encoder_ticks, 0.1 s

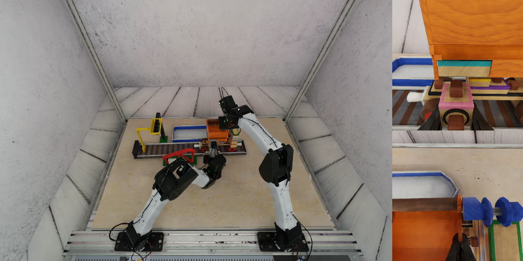R joints 25 131 132 -61 11 19, 520 -101 181, 53 3 -85, 5 -100 0, 4. L joints -50 132 69 50 -52 -11, 441 -22 86, 99 5 -14, 5 -100 0, 31. Camera -125 54 880, 66 1 -75, 0 -100 -1
2335,3538,3553,1353,2175,2261,4,1476,3547,2829,2611,1452,1923,31

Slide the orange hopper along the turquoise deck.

2335,3538,3553,1353,2175,2261,0,1484,3549,2842,2606,1461,1929,0
